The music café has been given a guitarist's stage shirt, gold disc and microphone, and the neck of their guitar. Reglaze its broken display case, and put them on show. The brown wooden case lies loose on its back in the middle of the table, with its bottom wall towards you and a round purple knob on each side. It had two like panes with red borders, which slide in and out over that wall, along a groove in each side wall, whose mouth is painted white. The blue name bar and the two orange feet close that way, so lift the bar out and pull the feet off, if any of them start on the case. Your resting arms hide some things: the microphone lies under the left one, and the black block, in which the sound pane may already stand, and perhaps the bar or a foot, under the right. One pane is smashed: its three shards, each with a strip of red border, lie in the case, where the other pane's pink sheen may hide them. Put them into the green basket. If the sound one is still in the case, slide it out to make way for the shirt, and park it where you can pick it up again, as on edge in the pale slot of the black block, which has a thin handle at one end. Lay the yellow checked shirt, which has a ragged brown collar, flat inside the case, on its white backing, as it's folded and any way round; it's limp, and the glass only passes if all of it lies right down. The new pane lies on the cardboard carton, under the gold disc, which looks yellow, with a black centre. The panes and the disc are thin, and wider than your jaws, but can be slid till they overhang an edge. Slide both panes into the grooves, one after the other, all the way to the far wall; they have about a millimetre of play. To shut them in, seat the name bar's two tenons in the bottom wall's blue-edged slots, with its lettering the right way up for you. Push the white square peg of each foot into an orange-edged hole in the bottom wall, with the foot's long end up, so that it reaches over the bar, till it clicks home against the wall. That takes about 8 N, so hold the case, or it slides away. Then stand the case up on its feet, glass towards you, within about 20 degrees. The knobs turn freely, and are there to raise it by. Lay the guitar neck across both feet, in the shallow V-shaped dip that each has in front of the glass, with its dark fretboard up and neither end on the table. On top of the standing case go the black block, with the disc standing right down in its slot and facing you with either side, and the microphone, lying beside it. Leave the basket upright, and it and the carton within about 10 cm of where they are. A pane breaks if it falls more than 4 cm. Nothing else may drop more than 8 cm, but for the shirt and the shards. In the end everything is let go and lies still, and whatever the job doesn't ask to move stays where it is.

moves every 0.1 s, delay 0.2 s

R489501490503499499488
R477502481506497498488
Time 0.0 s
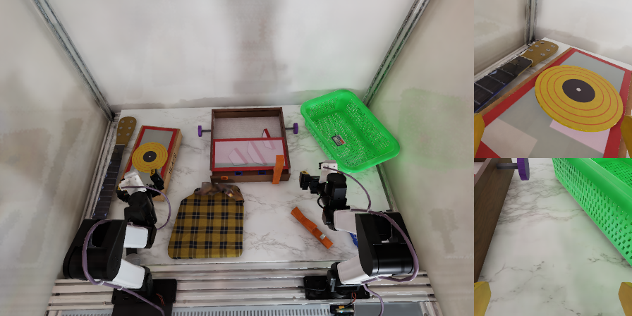C559 R574731372499546589600501501093 L410718364463516591591485540093

R468501473509496497494
R477490482512499498500
R478477492516502499488
R475469497518503500488
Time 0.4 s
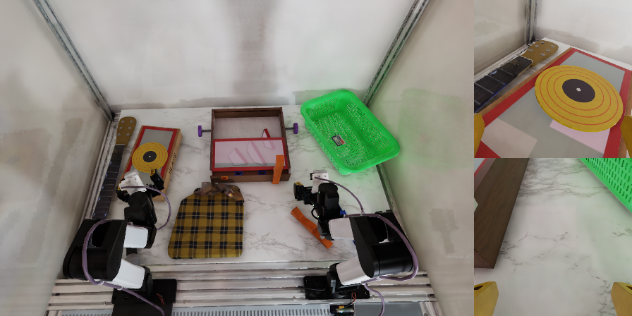C559 R566738363494549587600498508082 L410718364463516591591485540093

R466470493518502501493
R477474494516503501500
R480474497516508503488
R477475499517511505488
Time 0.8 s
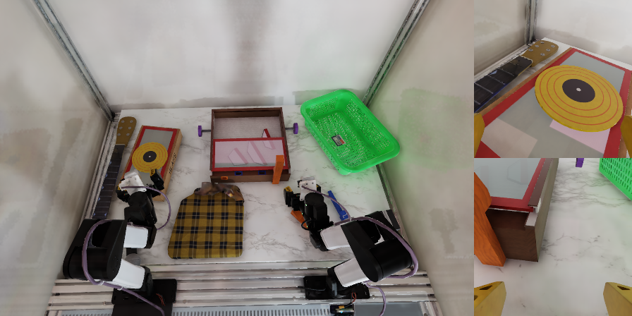C559 R552734359489539591599494515071 L410718364463516591591485540093

R471475499517512506493
R482475503515511506500
R491479506514512508487
R494486505512511508488
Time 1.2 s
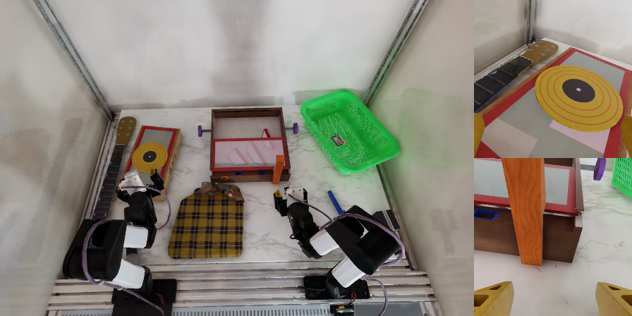C559 R543734355490533594599492513059 L410718364463516591591485540093

R492495502509508506494
R490494502508506506500
R492489504509506507500
R492488504508506508500
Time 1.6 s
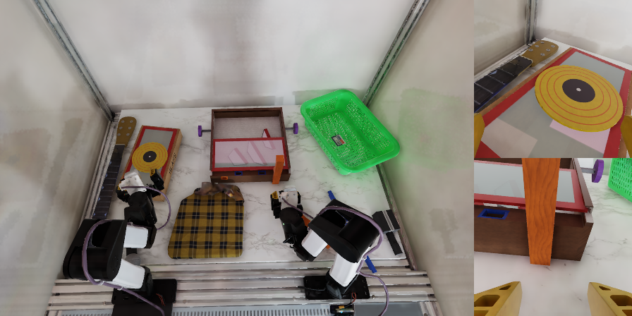C559 R541736354495529595599492507047 L410718364463516591591485540093

R493490503507505507500
R494491503507504506500
R494493503506504505500
R494495503506504505500
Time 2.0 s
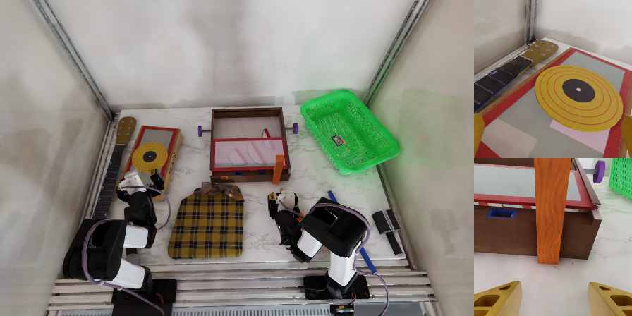C559 R538737354496527596600494505047 L410718364463516591591485540093

R494492503506504506500
R496490504506504505500
R498488504505504505500
R499488504505503505500
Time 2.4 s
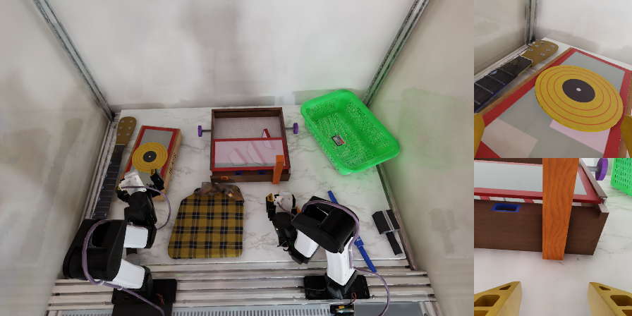C559 R537739353497526597600494505047 L410718364463516591591485540093

R499490504504503505500
R499490504504503504500
R498491503504502504500
R499493502503502503500
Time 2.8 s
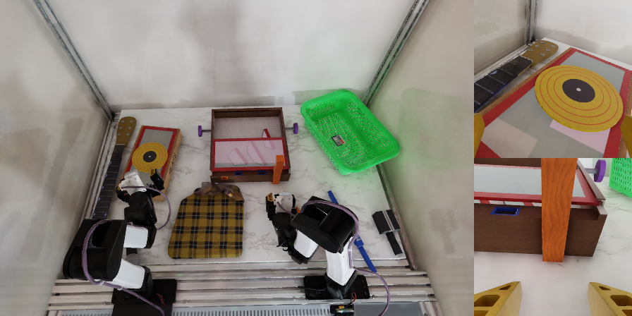C559 R537738354498525597600495504047 L410718364463516591591485540093

R500496501
hold
hold
hold
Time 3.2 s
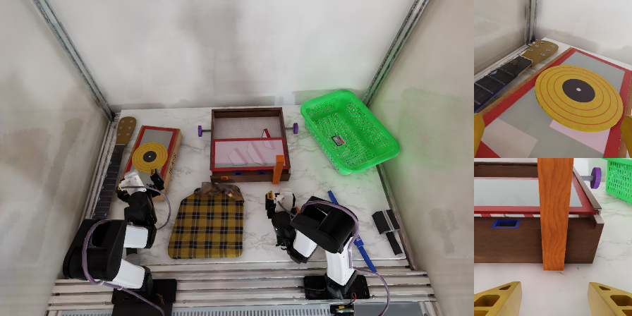C559 R536736355499522598600498501047 L410718364463516591591485540093

hold
R497504513500497500500
R494506524500496500500
R492508527499494500500
R495509524499495498500
